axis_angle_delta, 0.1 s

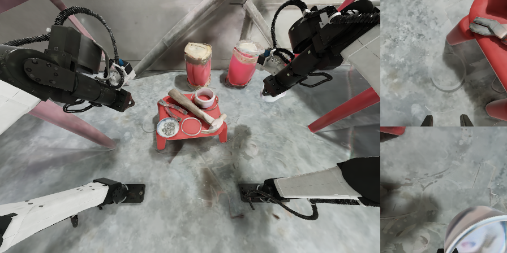R 355 -295 253, 31 -3 -95, 43 -89 17, 6. L 313 238 251, 48 -9 -87, -39 -91 -12, 23. Camera 41 5 564, 47 0 -88, 0 -100 -1

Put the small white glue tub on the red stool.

right position: -3.6 5.7 3.8; rotation: 0.11 -0.25 0.96 9.4; gripper: 0.0
left position: 0.1 0.5 0.5; rotation: -0.80 0.59 -0.07 5.8; gripper: 2.3
